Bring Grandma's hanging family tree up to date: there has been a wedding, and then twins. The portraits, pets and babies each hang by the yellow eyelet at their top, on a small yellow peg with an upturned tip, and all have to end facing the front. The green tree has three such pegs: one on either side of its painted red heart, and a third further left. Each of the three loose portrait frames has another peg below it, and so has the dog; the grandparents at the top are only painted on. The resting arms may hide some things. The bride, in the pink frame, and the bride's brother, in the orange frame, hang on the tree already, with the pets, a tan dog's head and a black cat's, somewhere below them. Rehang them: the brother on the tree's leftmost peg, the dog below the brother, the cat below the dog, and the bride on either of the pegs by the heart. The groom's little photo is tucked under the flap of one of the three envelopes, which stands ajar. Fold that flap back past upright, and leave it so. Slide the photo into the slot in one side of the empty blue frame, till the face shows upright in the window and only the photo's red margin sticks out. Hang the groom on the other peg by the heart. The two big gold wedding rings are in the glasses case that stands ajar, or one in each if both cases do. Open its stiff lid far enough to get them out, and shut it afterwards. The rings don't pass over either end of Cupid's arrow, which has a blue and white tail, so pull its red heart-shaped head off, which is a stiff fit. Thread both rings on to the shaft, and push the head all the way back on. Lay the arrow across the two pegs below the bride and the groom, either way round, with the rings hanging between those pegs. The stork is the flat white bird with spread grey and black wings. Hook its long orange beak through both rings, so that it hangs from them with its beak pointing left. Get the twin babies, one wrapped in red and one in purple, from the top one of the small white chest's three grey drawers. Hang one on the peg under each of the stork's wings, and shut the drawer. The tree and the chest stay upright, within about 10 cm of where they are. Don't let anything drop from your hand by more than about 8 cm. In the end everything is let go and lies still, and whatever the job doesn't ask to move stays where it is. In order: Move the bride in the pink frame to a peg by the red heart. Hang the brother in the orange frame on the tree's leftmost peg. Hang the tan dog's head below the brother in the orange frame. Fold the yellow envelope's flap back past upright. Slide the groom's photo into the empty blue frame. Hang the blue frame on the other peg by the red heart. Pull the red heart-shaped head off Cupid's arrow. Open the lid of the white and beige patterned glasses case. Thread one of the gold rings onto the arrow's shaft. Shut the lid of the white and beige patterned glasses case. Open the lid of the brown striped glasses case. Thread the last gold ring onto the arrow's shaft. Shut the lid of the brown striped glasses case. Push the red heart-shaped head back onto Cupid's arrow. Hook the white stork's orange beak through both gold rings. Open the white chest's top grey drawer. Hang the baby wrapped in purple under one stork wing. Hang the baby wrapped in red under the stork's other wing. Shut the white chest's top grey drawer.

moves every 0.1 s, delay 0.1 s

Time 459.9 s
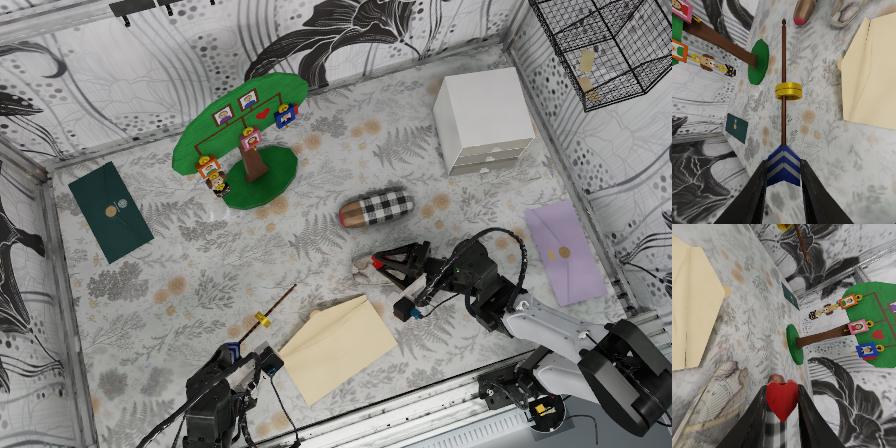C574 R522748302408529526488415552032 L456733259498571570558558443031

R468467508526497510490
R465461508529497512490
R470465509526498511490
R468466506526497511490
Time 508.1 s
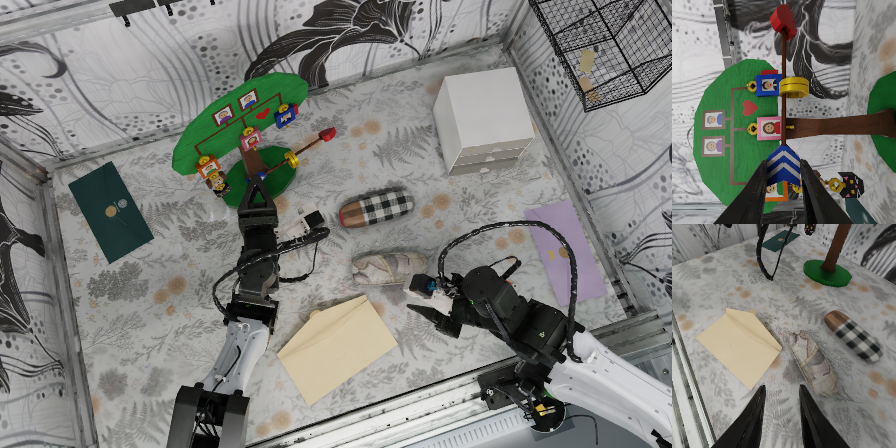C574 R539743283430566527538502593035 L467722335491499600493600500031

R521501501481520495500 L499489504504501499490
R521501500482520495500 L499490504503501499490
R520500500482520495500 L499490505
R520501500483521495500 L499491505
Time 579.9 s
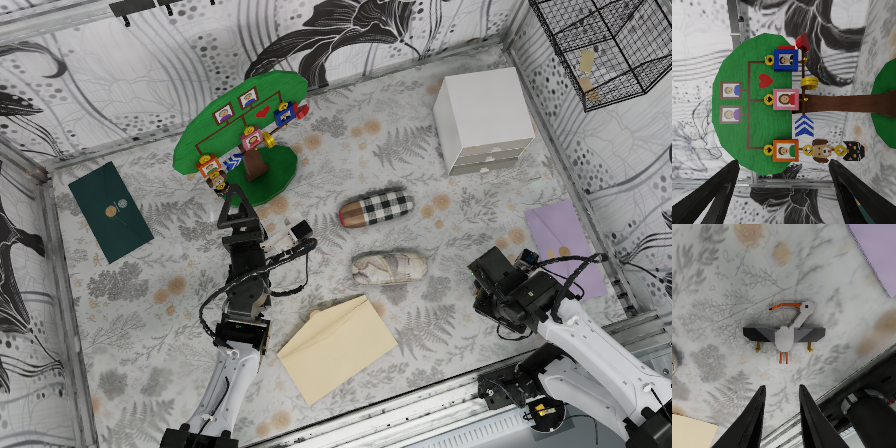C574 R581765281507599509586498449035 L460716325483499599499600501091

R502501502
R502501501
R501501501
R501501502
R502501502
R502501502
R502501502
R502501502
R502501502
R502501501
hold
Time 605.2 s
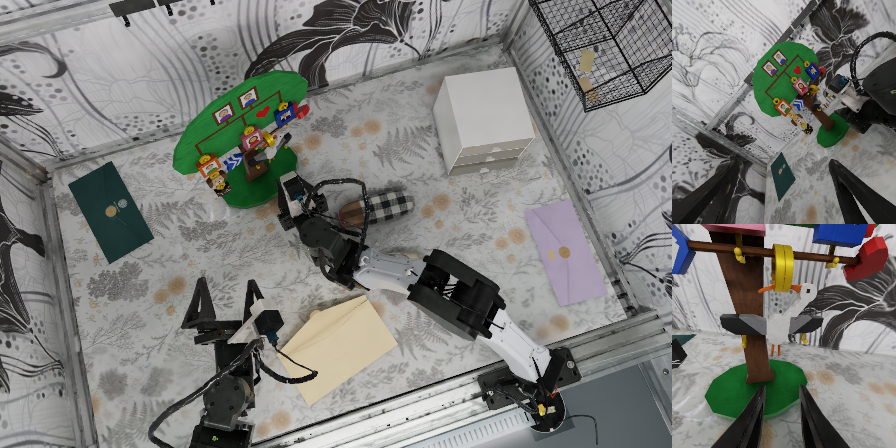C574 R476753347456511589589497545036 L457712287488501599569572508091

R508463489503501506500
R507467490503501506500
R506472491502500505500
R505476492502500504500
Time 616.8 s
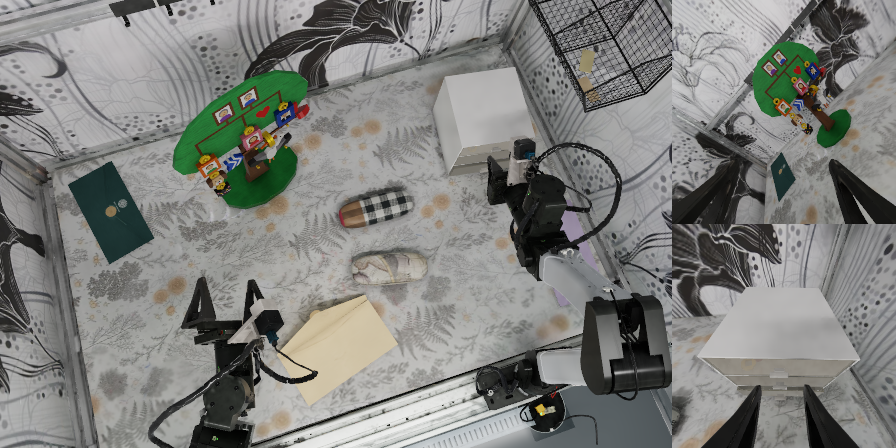C574 R587749356486538591599499515044 L457712287488501599569572508091

R498500500
R498501500
R498501500
R498501500
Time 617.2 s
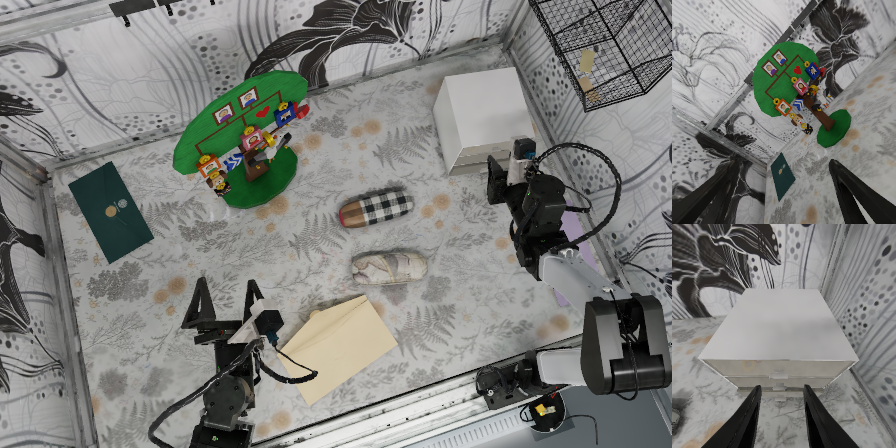C574 R587749356487538592599499515044 L457712287488501599569572508091

R498501500
R498501500
R498501500
R498502499
R498502499
R499502500
R499502500
R499502500
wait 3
R498502502
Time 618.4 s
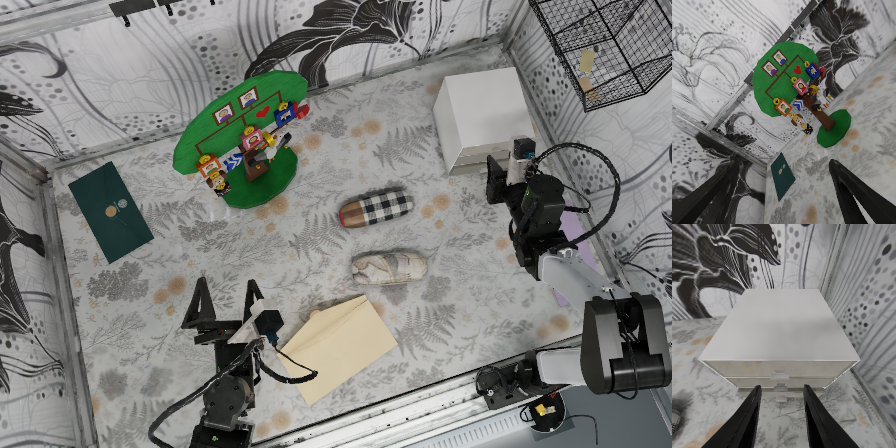C574 R587749356487538592599500514044 L457712287488501599569572508091

R498502505
R498502507501500501500
R498501508
R498501508
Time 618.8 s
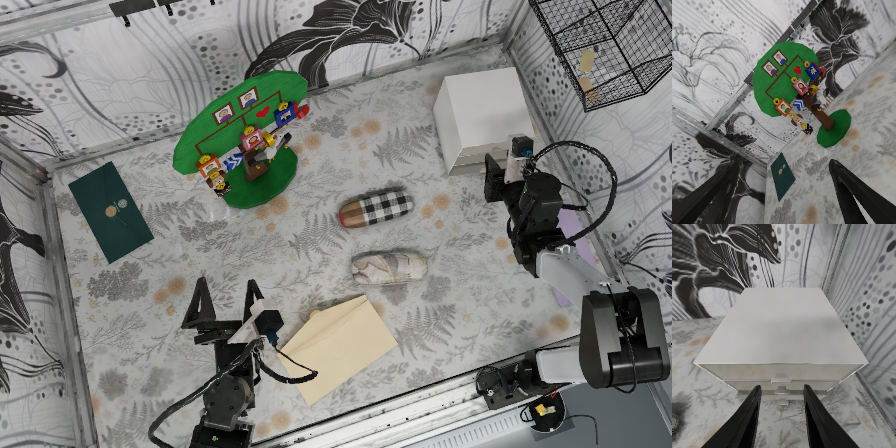C574 R586750358487538591599501514044 L457712287488501599569572508091

R498499507502499501500
R498498505
R499498502
hold
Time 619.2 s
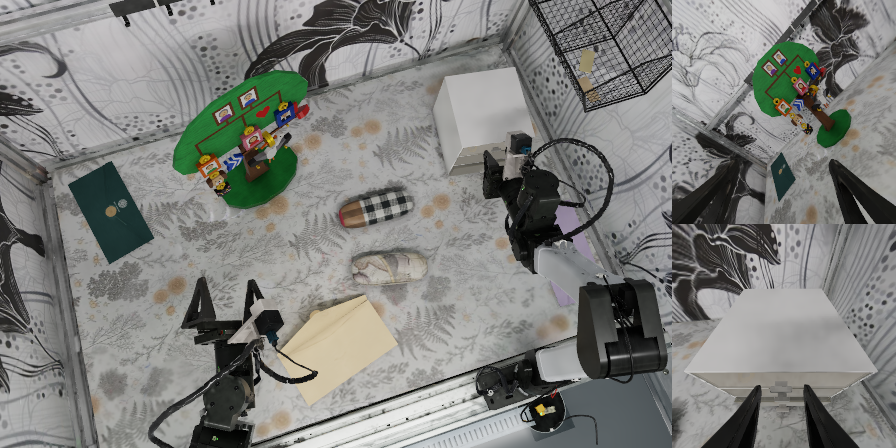C574 R586750360487537592599501514044 L457712287488501599569572508091

hold
hold
R500500500500500500460
R500500500500500500460
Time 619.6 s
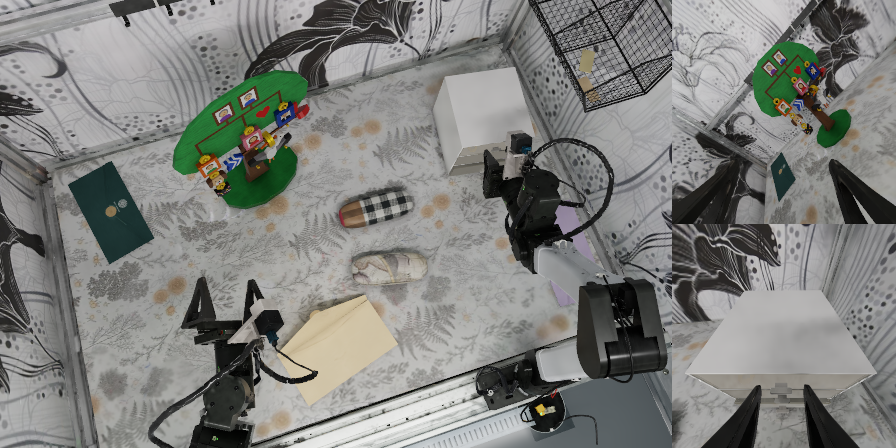C574 R586750360487537592599501514034 L457712287488501599569572508091

R500500500500500500477
R500500500500500500481
R500500500500500500481
R500500500500500500481
R501499495
R501498490
R502497483
R504497475
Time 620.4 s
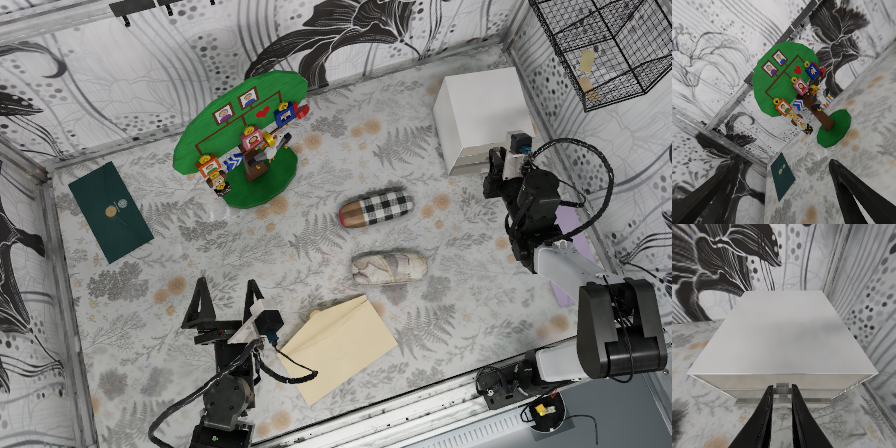C574 R585750359486537592599501515020 L457712287488501599569572508091

R505497469
R505497467
R505498467
R505498467
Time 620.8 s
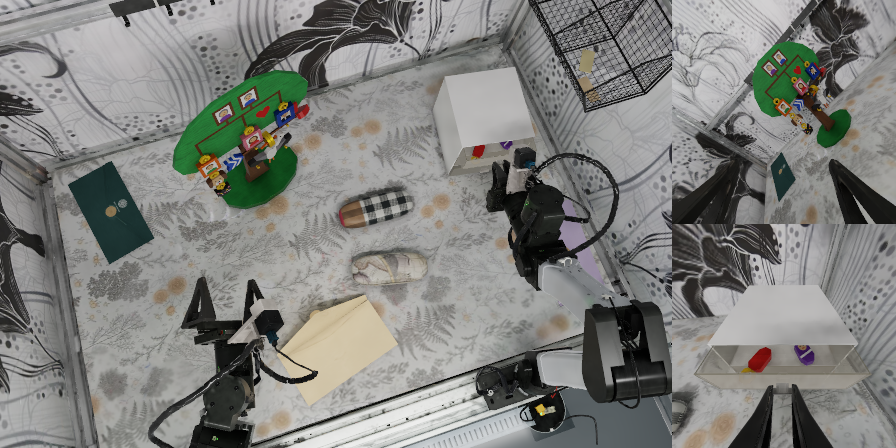C574 R587750351486537592599501514020 L457712287488501599569572508091

R505499468
R505499470
R504499478
R503500481
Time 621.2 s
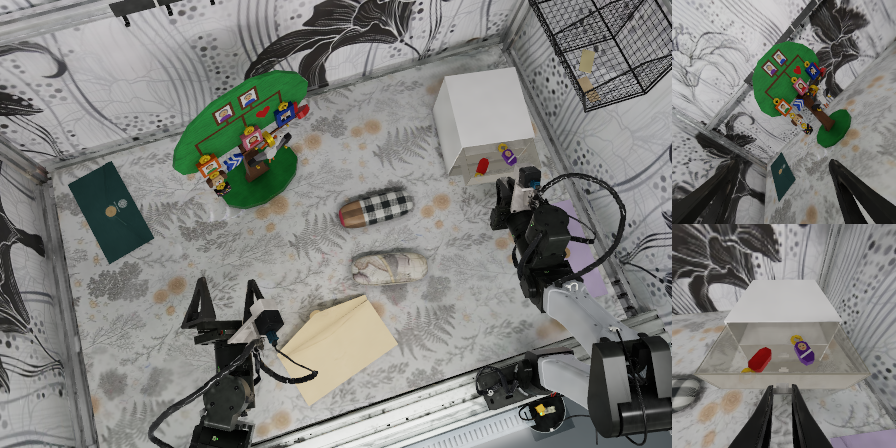C574 R588750343487537592599501514020 L457712287488501599569572508091

R502500482
R502501481
R502500484
R502501486
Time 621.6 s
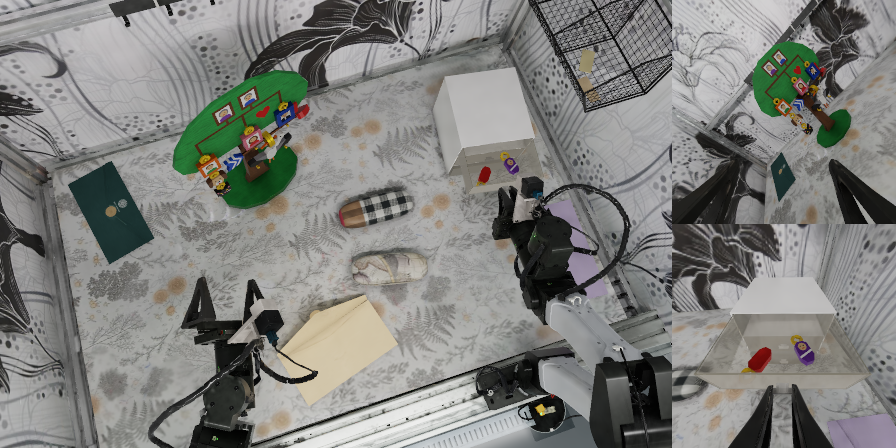C574 R588750338487537592599501514020 L457712287488501599569572508091

R502501487
R502501486
R502501486
R502501487
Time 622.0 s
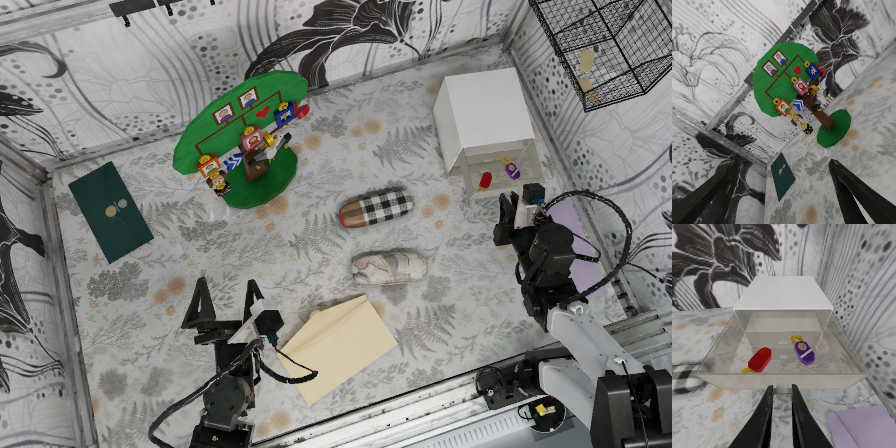C574 R589750335487537592599501514020 L457712287488501599569572508091

R501501490
R501501493
R501501495
R501501495
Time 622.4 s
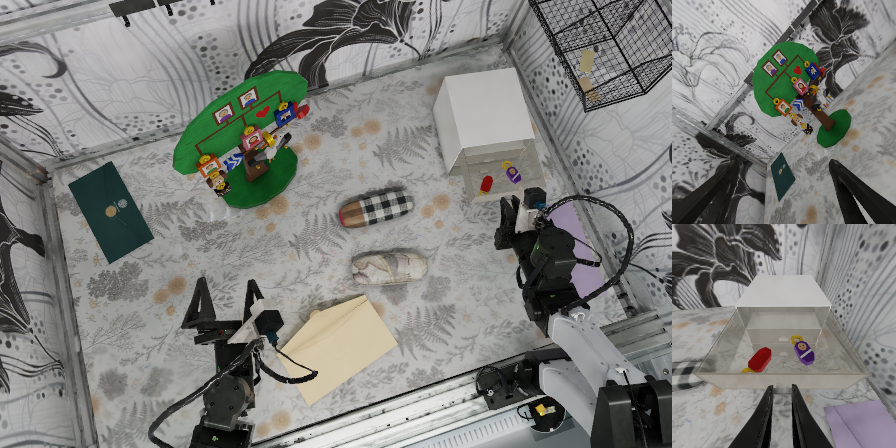C574 R589750333487537592599501514020 L457712287488501599569572508091

R501501495
R501501495
R501501495
R501501495
R500501496
R500501498
hold
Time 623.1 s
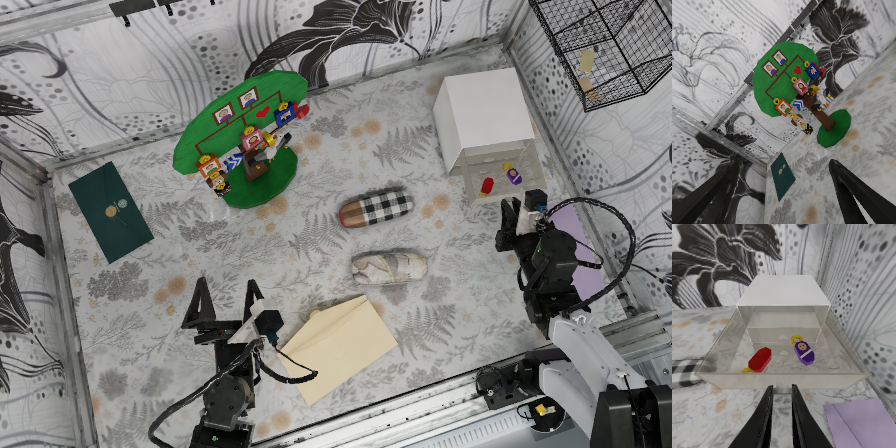C574 R589750332486536592599501514020 L457712287488501599569572508091

hold
R499501499500499500527
R500501499500499500527
R500501499500499500523
R501503499
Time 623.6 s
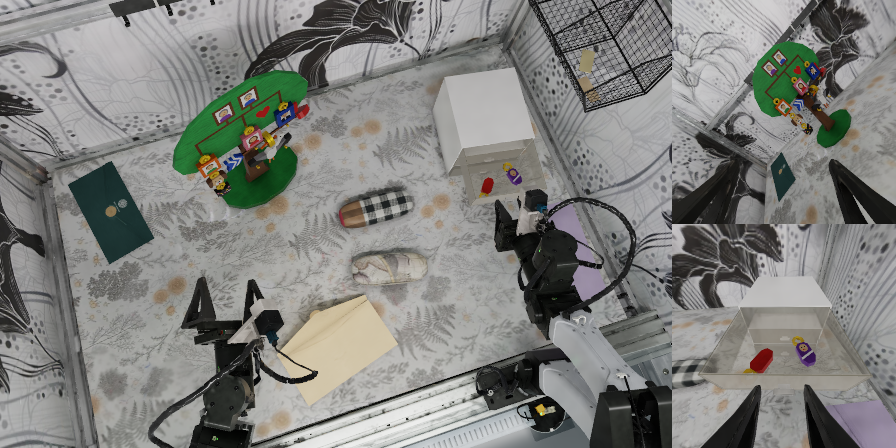C574 R589749332485536592599502515045 L457712287488501599569572508091

R501504499
R501504499
R501504499
R502502493
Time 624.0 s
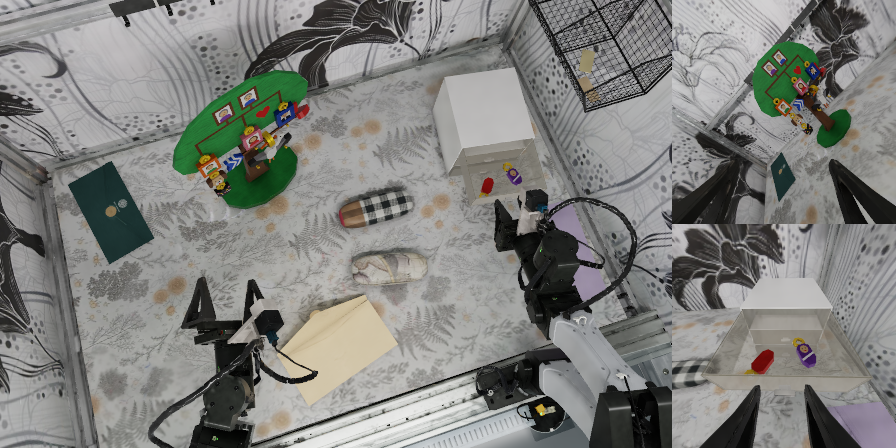C574 R589749332484535592599502516046 L457712287488501599569572508091

R503498488
R504492487495501498500
R504491489491501498500
R503485493484501497500
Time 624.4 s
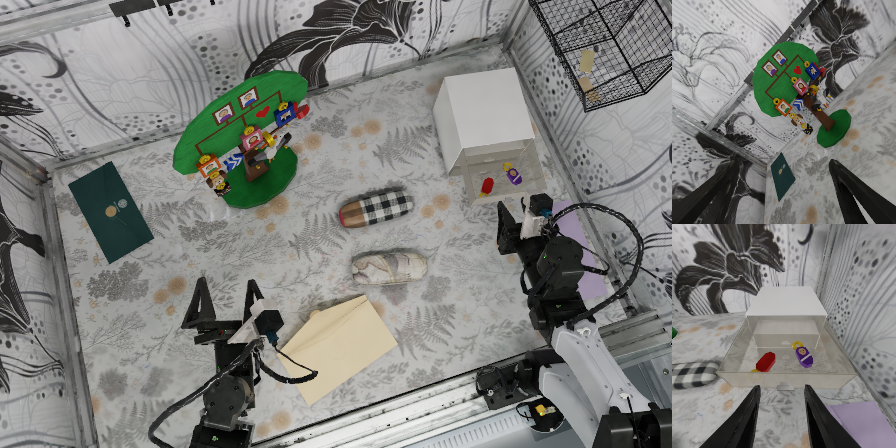C574 R589745330484533593599502516046 L457712287488501599569572508091

R503476496481501496500
R503472495478500496500
R503476491476500495500
R502497493472500495500
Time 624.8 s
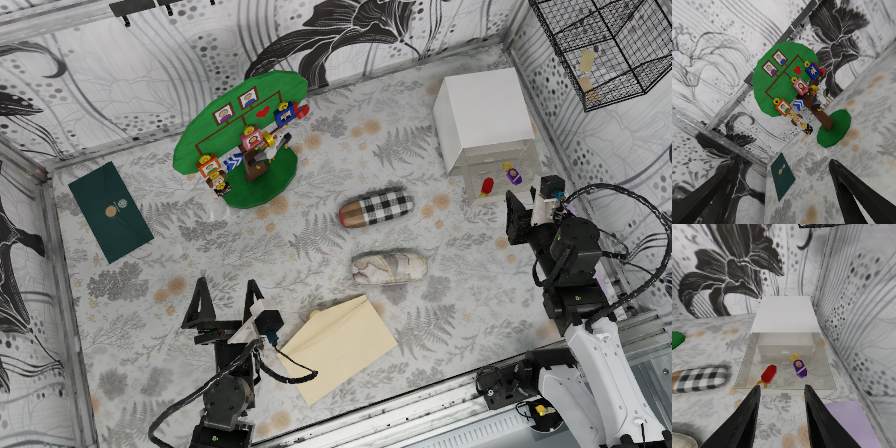C574 R589730331485540590599502516046 L457712287488501599569572508091

R501515497470500494500
R500525502467500494500
R500523504467500494500
R500514506470500494500
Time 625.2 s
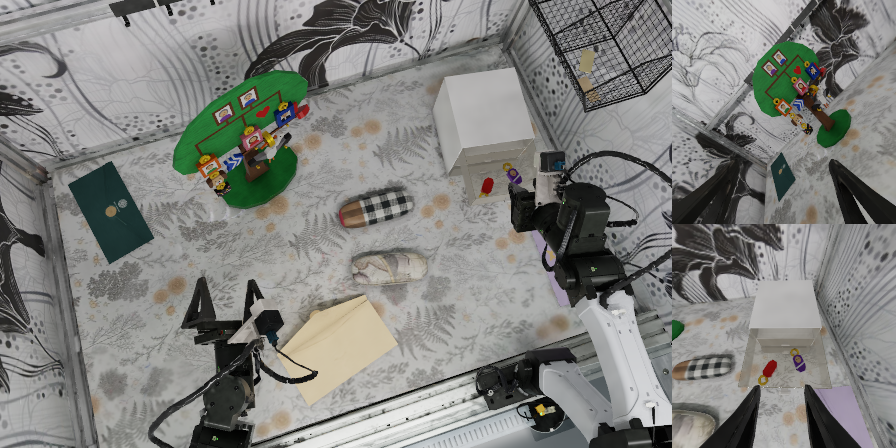C574 R589729334486562578599503515046 L457712287488501599569572508091

R500510504474499494500
R501511498478499494500
R501512495480499494500
R501511495481499494500
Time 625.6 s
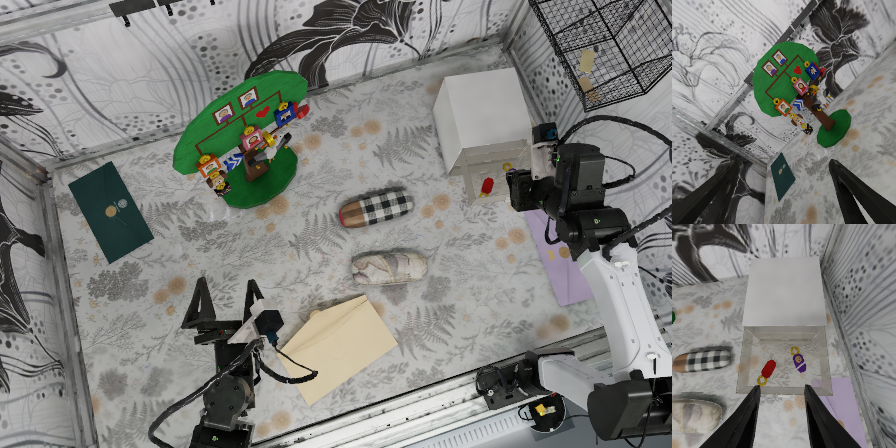C574 R589729339488576563599504515046 L457712287488501599569572508091

R500508498482499495500
R499508498484499495500
R499508496484499495500
R499508495485499495500
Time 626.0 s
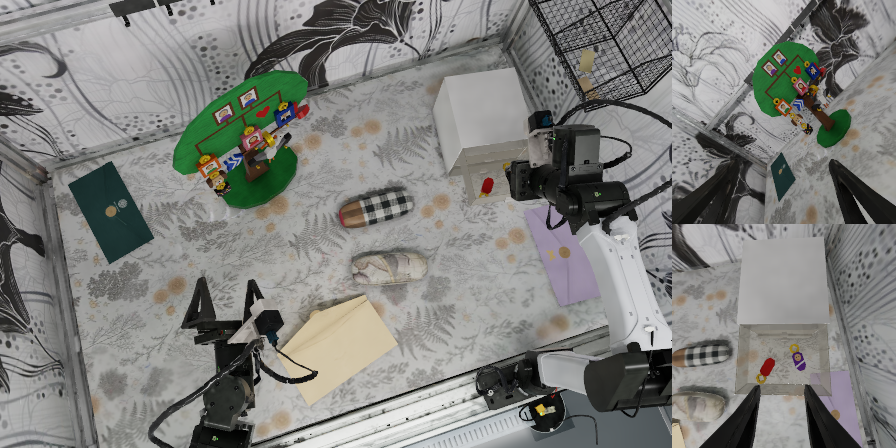C574 R589730341489584553599504514046 L457712287488501599569572508091

R499507494488499496500
R500507492491499496500
R500507490492499497500
R500505493494499497500
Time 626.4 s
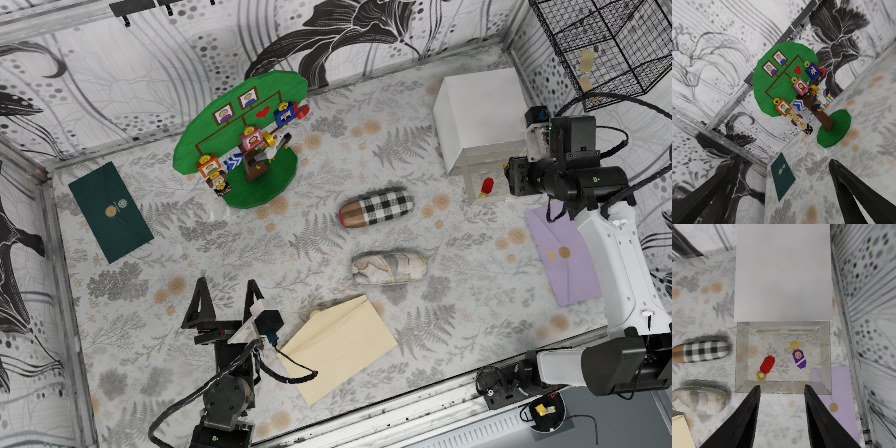C574 R589730341490588547599504514046 L457712287488501599569572508091

R499504494495499497500
R499504495495499497500
R499504496495499497500
R499504496496499497500
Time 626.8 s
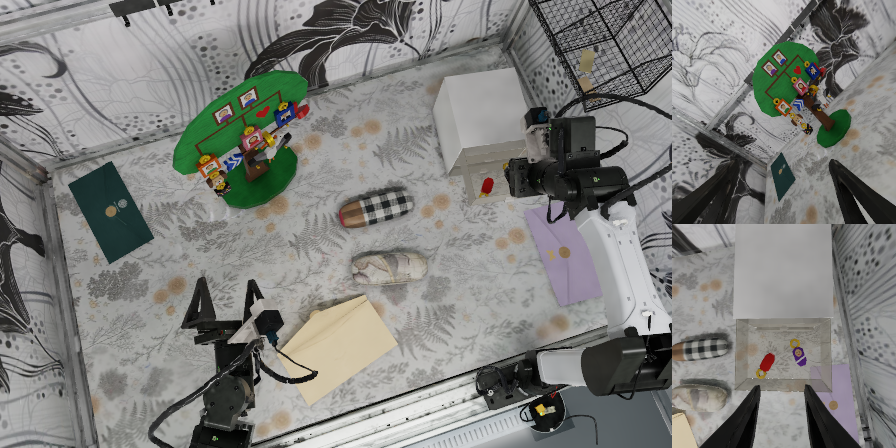C574 R589731340490588546599504514046 L457712287488501599569572508091

R499504496496499497500
R499504496496499497500
R499504496496499497500
R499504496496499497500
R499504496496499497500
R500504496496499497500
R500504496496499498500
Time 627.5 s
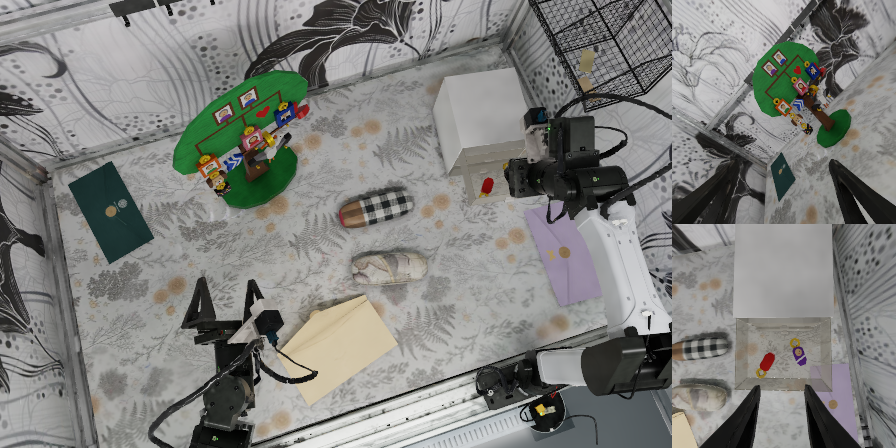C574 R589731340491589545599503514046 L457712287488501599569572508091

R501503497497499498500
R501502498
hold
hold
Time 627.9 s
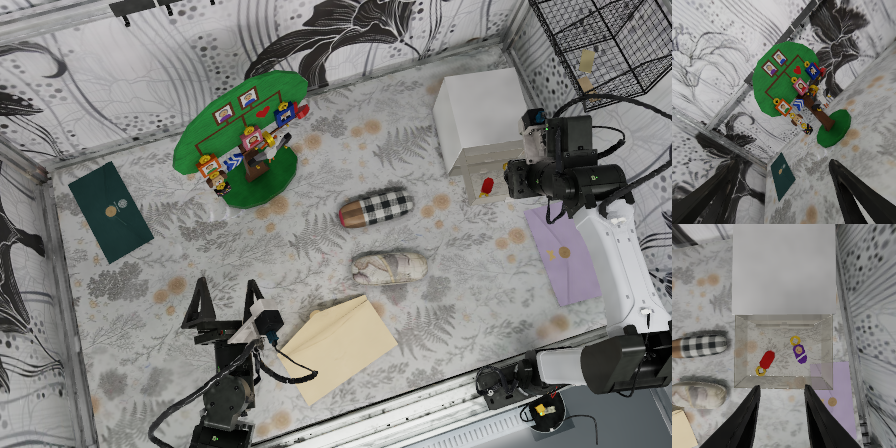C574 R589731340491589544599502515046 L457712287488501599569572508091

hold
R502503501496497498489
R503505502494495497489
R506510505490490496493
R509515505487487495500
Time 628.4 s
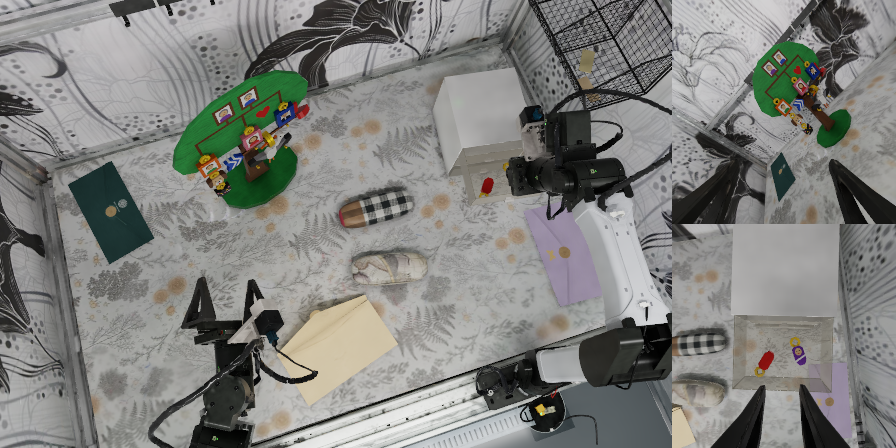C574 R589732341492591541598501518036 L457712287488501599569572508091

R511517505485485495500
R511517502485485495500
R508514498487486497500
R506511496488488498500
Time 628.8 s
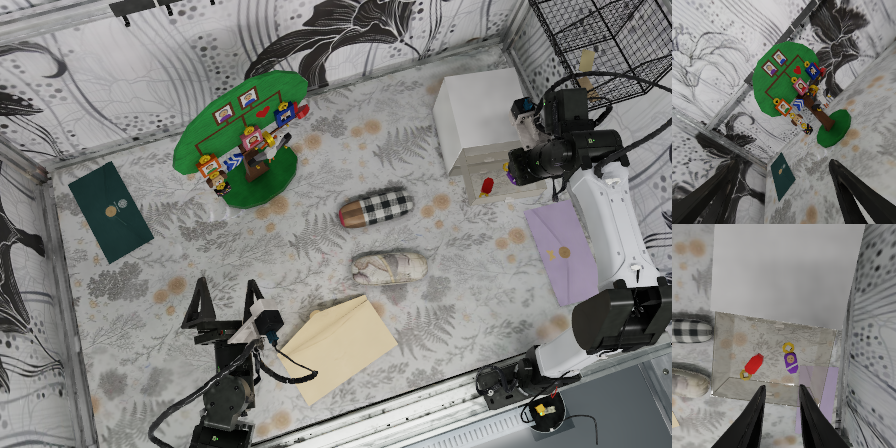C574 R591735345493595530596498529035 L457712287488501599569572508091

R506509495489490499500
R507509497490491499500
R509509498491492499500
R508506498493495499500
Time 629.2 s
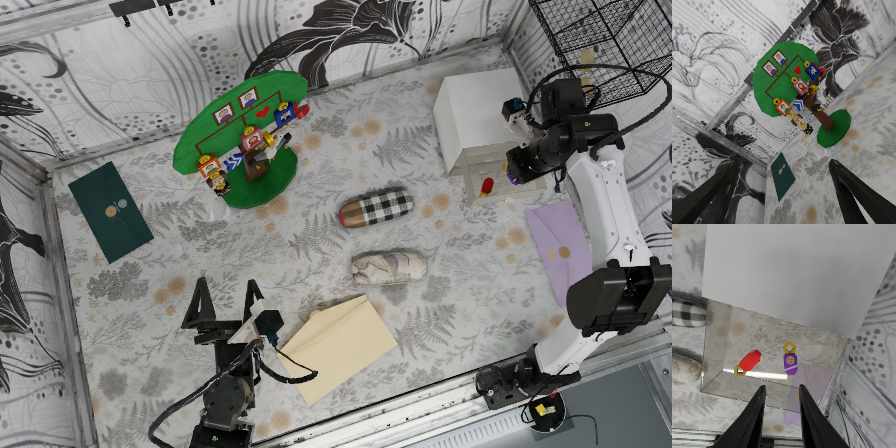C574 R592738346494598519591498542035 L457712287488501599569572508091

R509505499493496500500
R510505499493496500500
R509505500495497500500
R509504499497499500500
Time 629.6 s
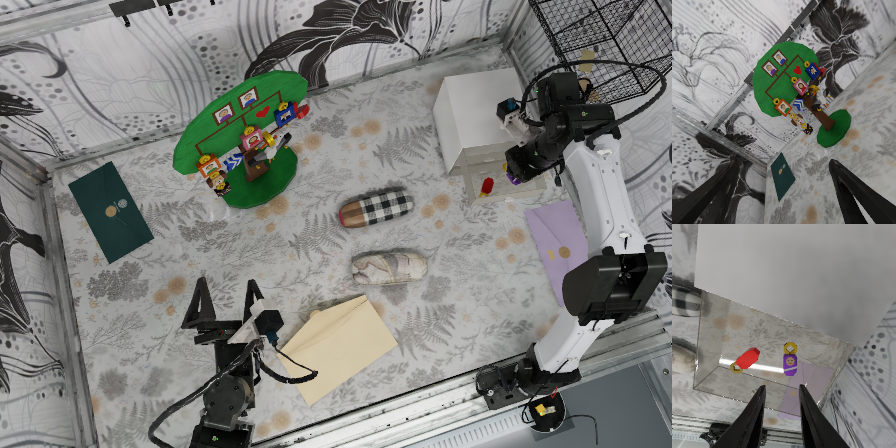C574 R592740346494599512588499548035 L457712287488501599569572508091

R509502498
R509501498
R509501498498502501500
R509501498498503501500
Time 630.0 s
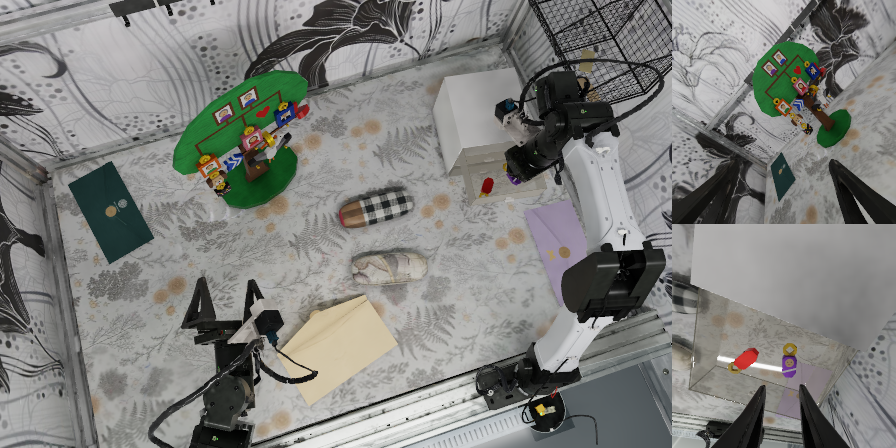C574 R593740346495599511587499550035 L457712287488501599569572508091

R509501498498503501500
R509501498498503501500
R509501498499503501500
R508501499499503501500
R509501499499503501500
R509501499499503501500
R508501499499503501500
R509501499499503501500
R509501499499503501500
R508501499499503501500
R509501499499503501500
R509501499499503501500
R508501499499503501500
R509501499499503501500
R509501499499503501500
R509501499499503501500
R509501499499503501500
R509501499499503501500
R508501499499503501500
R508501499499502501500
R507501499
R507501499
R507501499499502501500
R507501499499502501500
R507501499499502501500
R507501499
R507501499
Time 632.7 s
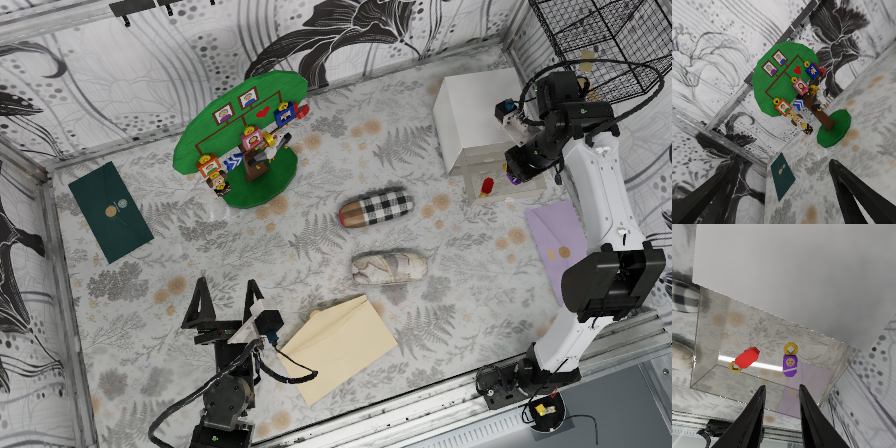C574 R592740346494599511587500550035 L457712287488501599569572508091

R507501500
R507501500
R507501500
R508501500
R508501500
R508501500
R508501500
R508501500
R507501500
R507501500
R507501500
R507501500
R507501500
R507501500
R506501500
R508510501499503500500
R509517501499503500500
R508518500499503500500
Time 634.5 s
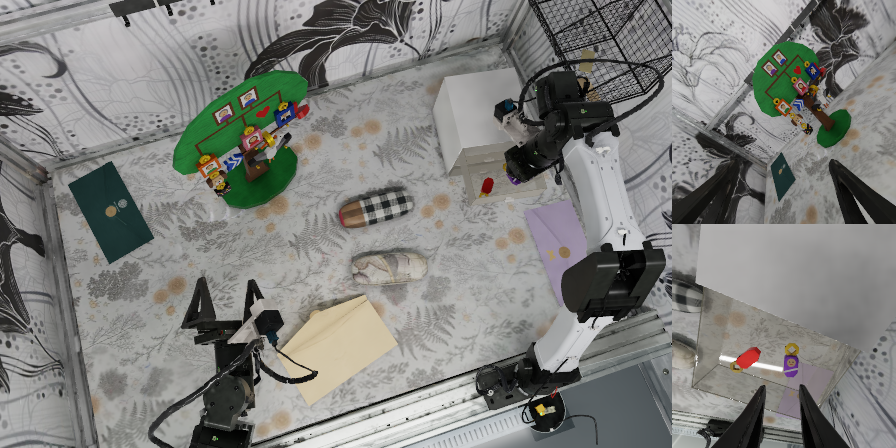C574 R592740347494599512586500550035 L457712287488501599569572508091

R509522499498504500500
R510525494495504500500
R510527490493504500500
R511529485490504500500
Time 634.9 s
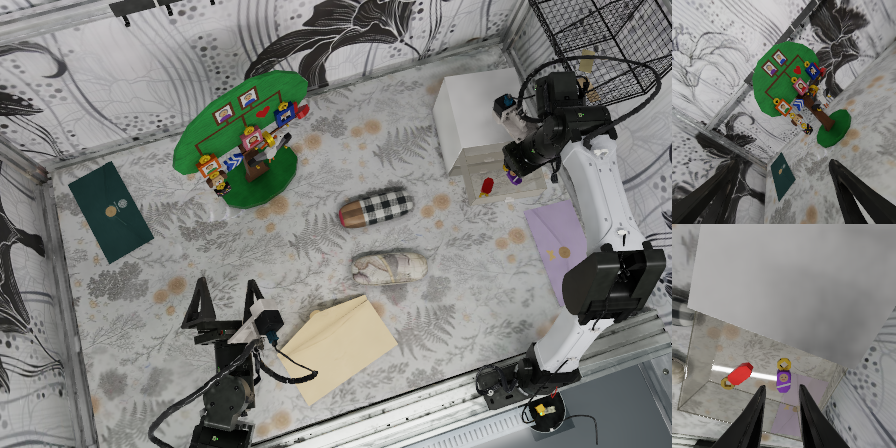C574 R592742351493598519586496550035 L457712287488501599569572508091

R511529481488504500500
R511531477486504500500
R511534475484504500500
R500500500500500500500
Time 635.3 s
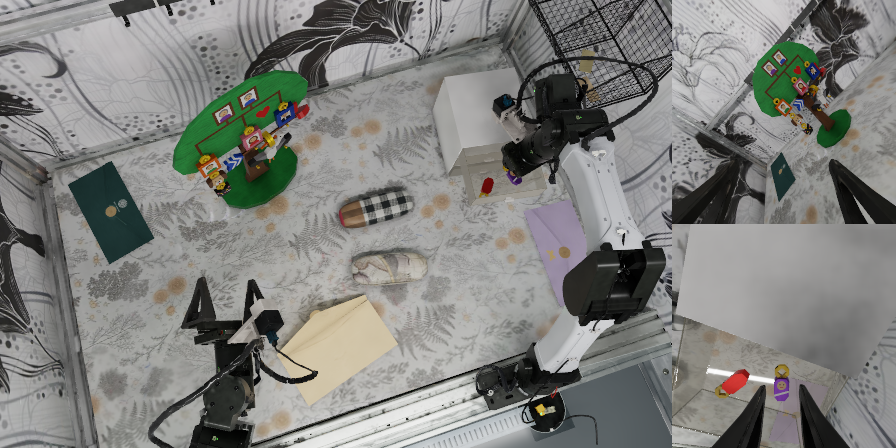C574 R592744352493597522586495550035 L457712287488501599569572508091

hold
R498500500
R497500499
R496500499
R496500499
R495500499
R494500498
R493500498
R492500498
R491500498
R490500497
R489500497
R489500497
R489502495500500497500
R490503493499501494500
R491505490499501492500
R490505488499501490500
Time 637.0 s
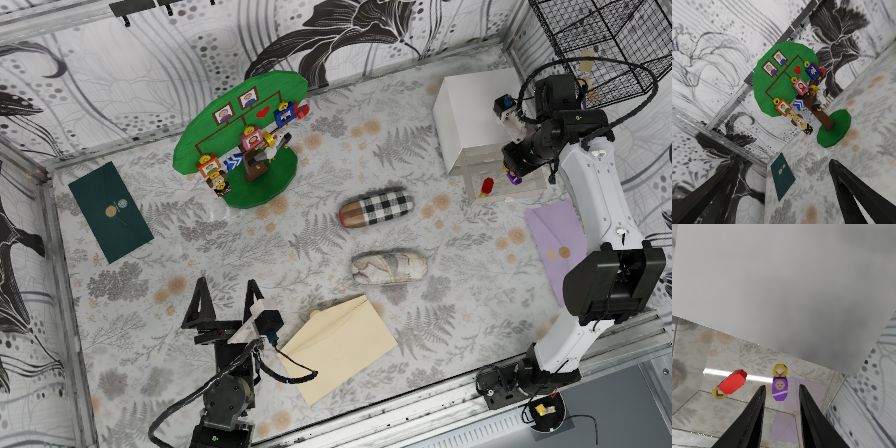C574 R593744352495598521587494548035 L457712287488501599569572508091

R487504487499500489500
R481498490501498488500
R476498490502496490500
R473501488501495492500
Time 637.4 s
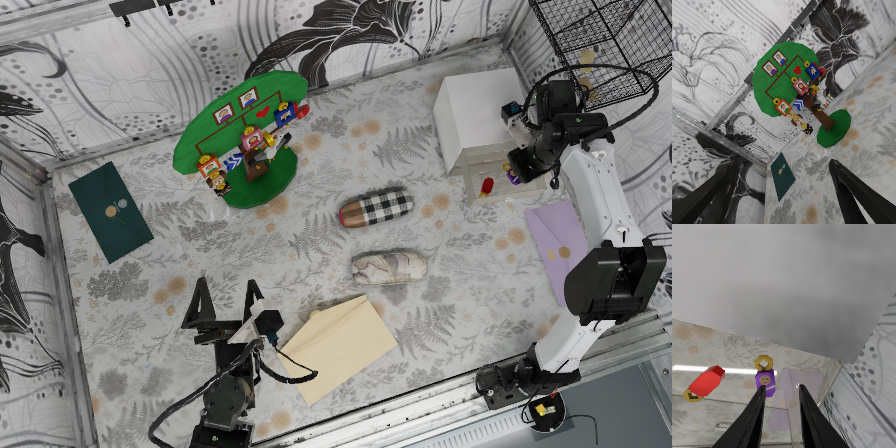C574 R598748349504598517590489543035 L457712287488501599569572508091

R471500489501494493500
R471499493501494495500
R470499495502493497500
R470501495502492498500
